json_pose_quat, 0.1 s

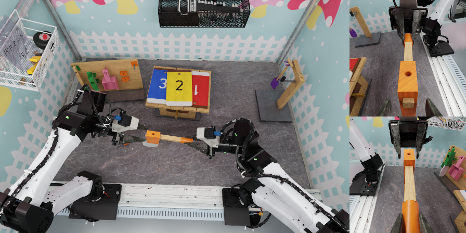R 141 -54 250, 11 99 -13, 99 -9 13, 18. L 152 99 271, -4 -93 -37, -99 9 -11, 39. Camera -139 -19 922, 48 2 -87, 4 -100 0
{"right": {"position": [0.141, -0.054, 0.250], "rotation": [0.405, -0.525, -0.539, -0.519], "gripper": 0.018}, "left": {"position": [0.152, 0.099, 0.271], "rotation": [0.382, 0.535, -0.631, 0.413], "gripper": 0.039}}

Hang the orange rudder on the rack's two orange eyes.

{"right": {"rotation": [0.405, -0.524, -0.539, -0.520], "gripper": 0.000}, "left": {"position": [0.151, 0.088, 0.266], "rotation": [0.381, 0.535, -0.631, 0.413], "gripper": 0.040}}
